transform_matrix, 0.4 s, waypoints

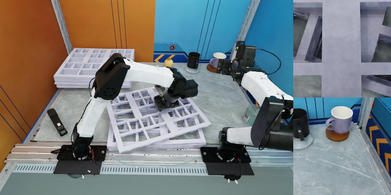R 334 -369 241, 89 -23 -39, -23 -97 4, 93. L 211 -39 80, 45 19 -87, 37 -93 -1, 32. Camera -385 33 676, 74 0 -67, 1 -100 1
right matrix: 0.387 -0.234 0.892 0.334 -0.053 -0.971 -0.232 -0.369 0.921 0.043 -0.388 0.241; gripper: 0.093
left matrix: 0.815 0.368 0.448 0.211 0.315 -0.930 0.190 -0.039 0.487 -0.013 -0.873 0.080; gripper: 0.032

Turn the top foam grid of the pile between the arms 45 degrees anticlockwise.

right matrix: 0.386 -0.233 0.893 0.334 -0.053 -0.972 -0.230 -0.369 0.921 0.041 -0.387 0.242
left matrix: 0.649 0.666 0.368 0.227 0.573 -0.746 0.339 -0.022 0.500 -0.010 -0.866 0.079; gripper: 0.000
